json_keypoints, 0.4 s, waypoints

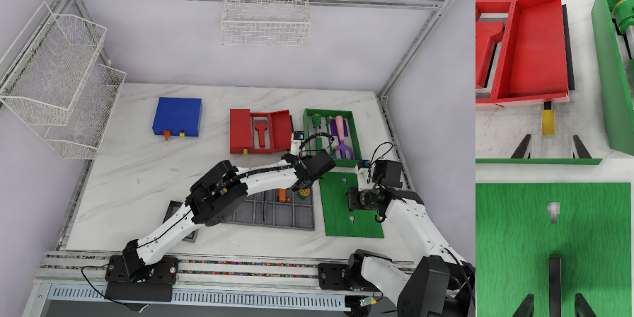R 233 -339 53, 40 -3 -92, 0 -100 3, 34. L 380 -146 47, 77 1 -64, 2 -100 1, 32. Camera -110 45 853, 51 0 -86, 3 -100 2
{"right": {"points": [184.9, -335.0, 162.6, 233.0, -311.7, 51.9, 232.9, -365.4, 53.6]}, "left": {"points": [287.3, -147.2, 123.6, 380.3, -171.8, 47.3, 379.3, -120.1, 46.9]}}

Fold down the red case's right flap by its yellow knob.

{"right": {"points": [208.4, -340.0, 138.9, 237.3, -312.9, 22.4, 237.3, -367.4, 22.4]}, "left": {"points": [307.4, -145.9, 107.5, 400.4, -168.2, 30.5, 398.0, -116.8, 29.9]}}
